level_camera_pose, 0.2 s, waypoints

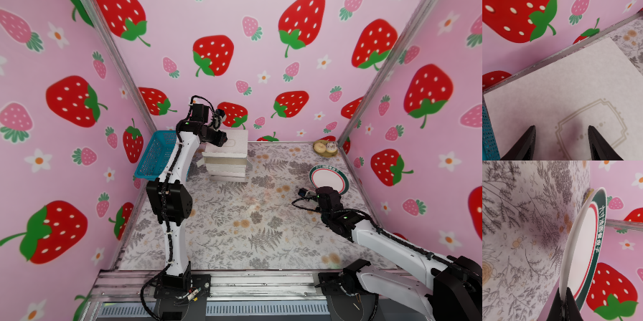R 373 679 367, 37 51 77, 22 -86 46, 4. L -100 555 599, 36 72 60, 86 0 -51, 54. Camera 798, 0 77 64, 100 0 0
R593670342537551577522414546004 L475639400536572560586500449054

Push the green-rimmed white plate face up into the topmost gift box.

R588673331535555576516417553000 L477638400538568562584501446055
